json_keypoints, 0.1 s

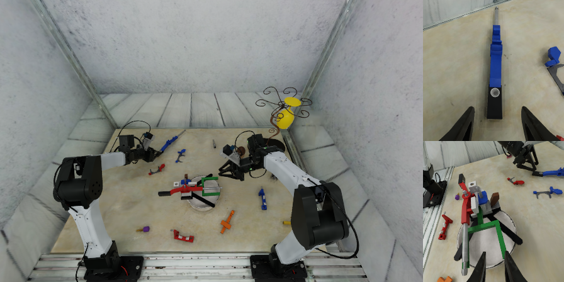R 312 -102 176, 2 87 -49, 97 -14 -21, 21. L 521 258 49, 64 -44 -63, -52 -85 7, 50. Camera -55 -55 792, 66 -1 -75, -1 -100 0
{"right": {"points": [309.4, -206.2, 235.0, 291.5, -99.0, 180.1, 331.5, -104.6, 171.6]}, "left": {"points": [443.8, 310.6, 124.4, 502.7, 228.0, 51.5, 538.7, 287.6, 46.4]}}

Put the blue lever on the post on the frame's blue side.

{"right": {"points": [308.5, -206.3, 237.8, 290.7, -99.0, 183.2, 330.2, -104.5, 174.7]}, "left": {"points": [451.5, 307.5, 136.9, 514.5, 222.3, 70.3, 554.0, 281.3, 70.0]}}
